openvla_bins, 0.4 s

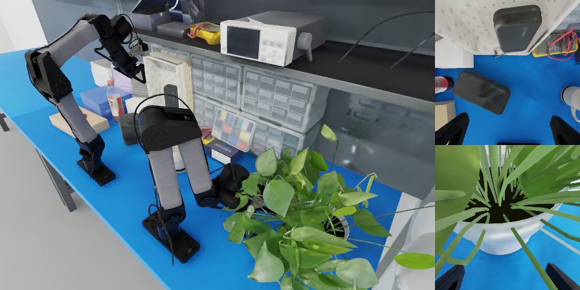R 167 235 726, 86 51 -3, -35 54 -77, 92. L -333 -278 1019, 32 54 78, 73 39 -57, 92. Camera 663, 0 -82 -57

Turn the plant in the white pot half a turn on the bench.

131 124 151 123 144 154 255 128 128 128 128 128 128 255
